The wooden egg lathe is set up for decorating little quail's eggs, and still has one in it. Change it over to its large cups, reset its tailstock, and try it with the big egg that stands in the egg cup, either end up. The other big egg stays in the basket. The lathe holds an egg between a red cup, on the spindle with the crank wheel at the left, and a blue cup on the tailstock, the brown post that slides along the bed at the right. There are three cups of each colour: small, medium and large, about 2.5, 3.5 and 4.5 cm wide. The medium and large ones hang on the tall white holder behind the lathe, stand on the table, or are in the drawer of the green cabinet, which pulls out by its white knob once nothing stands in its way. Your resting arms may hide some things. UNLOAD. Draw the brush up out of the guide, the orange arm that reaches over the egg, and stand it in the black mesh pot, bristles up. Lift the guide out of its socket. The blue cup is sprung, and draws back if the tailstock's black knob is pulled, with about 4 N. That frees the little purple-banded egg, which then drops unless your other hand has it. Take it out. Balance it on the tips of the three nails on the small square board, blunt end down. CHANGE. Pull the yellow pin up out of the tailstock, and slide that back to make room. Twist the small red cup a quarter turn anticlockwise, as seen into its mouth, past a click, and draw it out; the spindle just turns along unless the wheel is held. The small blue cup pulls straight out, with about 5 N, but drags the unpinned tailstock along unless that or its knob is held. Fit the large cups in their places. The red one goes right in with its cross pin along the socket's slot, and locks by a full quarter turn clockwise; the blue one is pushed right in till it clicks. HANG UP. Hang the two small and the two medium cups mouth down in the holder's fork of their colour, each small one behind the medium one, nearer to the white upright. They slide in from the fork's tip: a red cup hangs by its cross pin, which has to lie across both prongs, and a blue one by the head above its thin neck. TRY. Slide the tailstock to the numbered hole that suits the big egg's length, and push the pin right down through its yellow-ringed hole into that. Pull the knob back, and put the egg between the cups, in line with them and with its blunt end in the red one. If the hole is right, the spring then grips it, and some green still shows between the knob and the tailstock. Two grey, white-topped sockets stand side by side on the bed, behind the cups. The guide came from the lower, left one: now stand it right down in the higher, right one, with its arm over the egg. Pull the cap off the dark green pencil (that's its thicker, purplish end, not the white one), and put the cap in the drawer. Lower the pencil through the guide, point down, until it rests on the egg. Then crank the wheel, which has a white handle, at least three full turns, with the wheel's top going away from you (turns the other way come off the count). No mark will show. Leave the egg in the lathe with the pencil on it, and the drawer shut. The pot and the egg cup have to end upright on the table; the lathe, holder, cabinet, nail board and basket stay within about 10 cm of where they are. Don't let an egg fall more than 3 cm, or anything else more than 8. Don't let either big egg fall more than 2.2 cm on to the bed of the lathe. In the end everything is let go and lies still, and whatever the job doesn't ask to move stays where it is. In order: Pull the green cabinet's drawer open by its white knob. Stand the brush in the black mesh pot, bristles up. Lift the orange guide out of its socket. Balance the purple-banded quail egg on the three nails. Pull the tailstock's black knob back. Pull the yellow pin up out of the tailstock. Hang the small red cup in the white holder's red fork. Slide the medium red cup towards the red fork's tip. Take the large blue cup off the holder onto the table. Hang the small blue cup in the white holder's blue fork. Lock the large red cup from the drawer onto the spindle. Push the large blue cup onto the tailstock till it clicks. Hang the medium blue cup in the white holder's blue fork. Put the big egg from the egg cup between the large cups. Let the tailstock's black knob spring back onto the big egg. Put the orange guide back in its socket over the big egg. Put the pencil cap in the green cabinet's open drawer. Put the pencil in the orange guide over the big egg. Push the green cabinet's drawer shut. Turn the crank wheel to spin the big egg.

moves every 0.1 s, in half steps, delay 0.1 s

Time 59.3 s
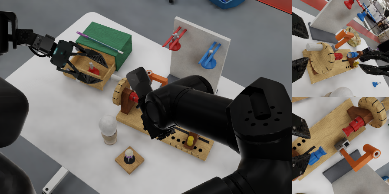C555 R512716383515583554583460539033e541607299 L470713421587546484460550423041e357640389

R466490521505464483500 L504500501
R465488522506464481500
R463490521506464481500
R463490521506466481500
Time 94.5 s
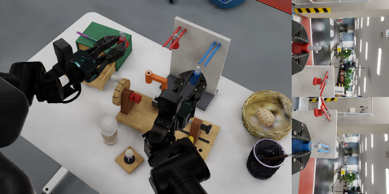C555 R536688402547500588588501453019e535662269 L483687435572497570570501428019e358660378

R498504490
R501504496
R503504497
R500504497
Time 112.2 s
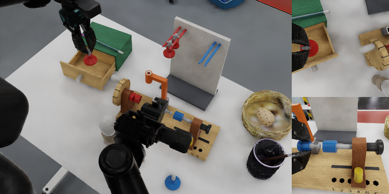C555 R512722394530568568468574440019e507683270 L451715446516597483428500431010e381631398

R495468482501498496490
R496460475500498494490
R499460480499494486490
R508464491500492476490
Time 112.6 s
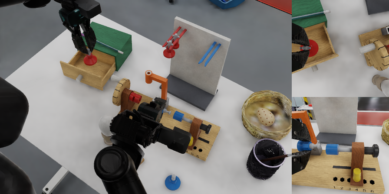C555 R512715390533565568475576440019e510682269 L451715446516597483428500431010e381631398

R516474500497490468490
R519478506495488463490
R523480507496488462490
R524482506496488462490
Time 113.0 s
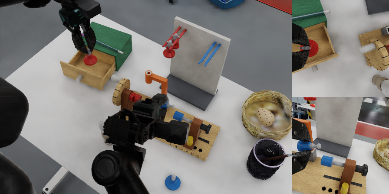C555 R515710391542558570496578437019e513680270 L451715446516597483428500431010e381631398

R524484506496486462490
R524482506496488462490
R524480506496488462490
R522480509496488462490
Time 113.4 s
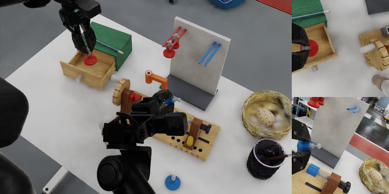C555 R519706393549548573522574436019e518677270 L451715446516597483428500431010e381631398

R526480507496488462490e517490493
R524482506495488463490e515490492
R526482504495488463490
R526480507496488462490
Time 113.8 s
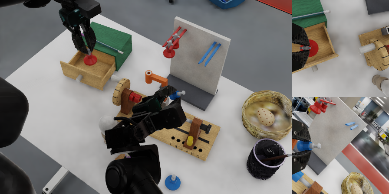C555 R524701395554535576549561437019e522674269 L451715446516597483428500431010e381631398

R525478508498488460490
R523478507496488462490
R523480507496488462490
R525478508496488462490
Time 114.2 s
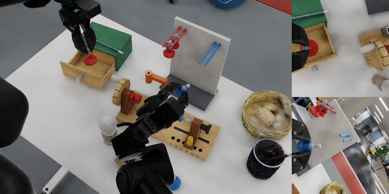C555 R527697396555523580566546441019e526671269 L451715446516597483428500431010e381631398

R523480507496488462490
R523478507496488462490
R524480506496488462490
R524480506496488462490e518484486
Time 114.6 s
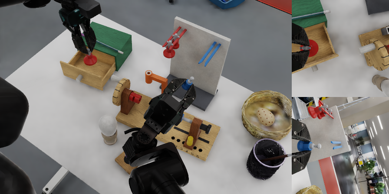C555 R531692398553510584581525447019e531667268 L451715446516597483428500431010e381631398

R525480508495488463490e515486489
R526482510495490466490
R526486513499494477490
R519492514499496486490
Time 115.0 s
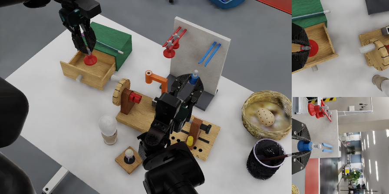C555 R535689400548501588588505452019e534664267 L451715446516597483428500431010e381631398

R512496511499498492490
R509496511500498494490
R503498508
R505500510
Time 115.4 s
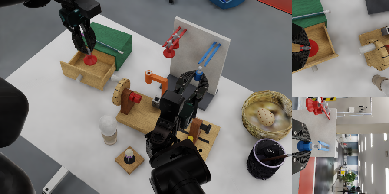C555 R538688402547499588588501453019e534663268 L451715446516597483428500431010e381631398

R505500512
R508500512
R505498507
hold
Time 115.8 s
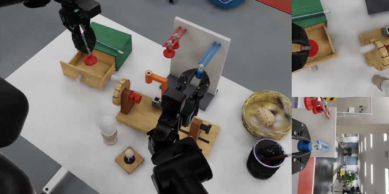C555 R539688404547499588588501453019e534663269 L451715446516597483428500431010e381631398

hold
hold
R500500506
R501502508
R502504513
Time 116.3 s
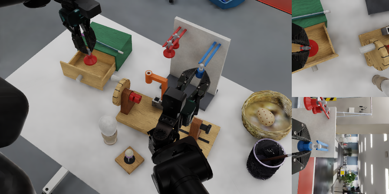C555 R539689405547499588588501453019e534664271 L451715446516597483428500431010e381631398

R505504515
R508500518
R511498518
R514498523
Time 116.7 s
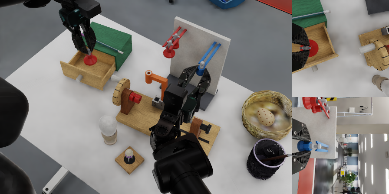C555 R540689409547500589589501453019e533664273 L451715446516597483428500431010e381631398

R520500528
R520498531
R519498527
R514498523
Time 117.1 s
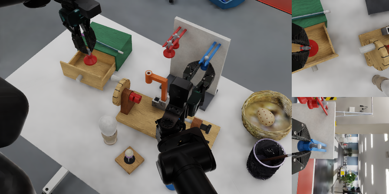C555 R544689414547500589589501453019e532664277 L451715446516597483428500431010e381631398

R512498516
R509500514
R508500512
R508502512
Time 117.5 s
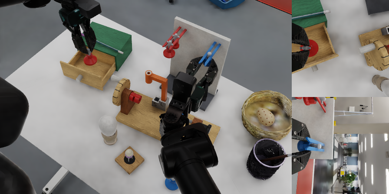C555 R546689417547500588588501453019e531664279 L451715446516597483428500431010e381631398

R509500514
R508500509
R503500505
R500504503
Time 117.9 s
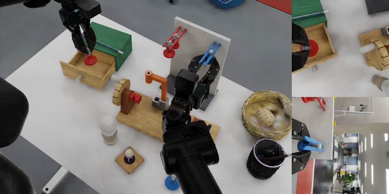C555 R547689419547499588588501453019e530664281 L451715446516597483428500431010e381631398

R500504503
hold
hold
hold
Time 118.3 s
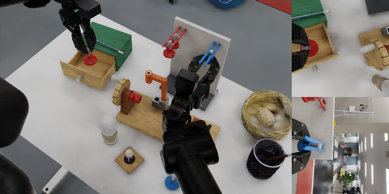C555 R547690419547499588588501453019e530664281 L451715446516597483428500431010e381631398

hold
R499502499
R499504499
R499506499
R500506500
R500506500
R500506497
R500500500
